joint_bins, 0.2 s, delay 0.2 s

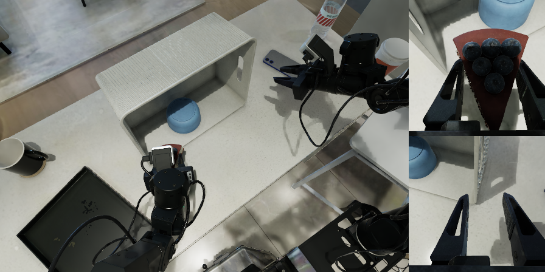R joints -13 102 -42 -33 30 -19, 436 -350 201, 81 31 -50, 37 -93 2, 34. L joints -45 128 -56 -45 21 -8, 412 6 119, 78 -33 -52, -39 -92 0, 48. Camera 193 34 724, 34 -21 -92, -52 -85 0

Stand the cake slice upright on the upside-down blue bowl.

128 128 128 128 128 128 89 133 142 95 143 115 136 115
